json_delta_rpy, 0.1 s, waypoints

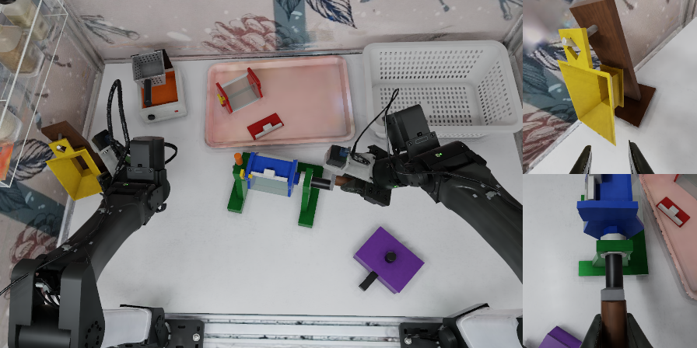R 292 -101 162, 17 59 -79, 97 -22 4, 21. L 327 418 142, 39 79 -47, 75 -57 -34, 32. Camera -11 7 905, 40 8 -91, 2 -100 -8

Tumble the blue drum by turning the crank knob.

{"right": {"position": {"x": -13.5, "y": 3.6, "z": 0.0}, "rotation": {"roll": 1.2, "pitch": 2.5, "yaw": 0.1}, "grip": 0.00}, "left": {"position": {"x": -0.8, "y": -0.4, "z": 0.6}, "rotation": {"roll": 0.1, "pitch": 0.3, "yaw": -0.3}}}
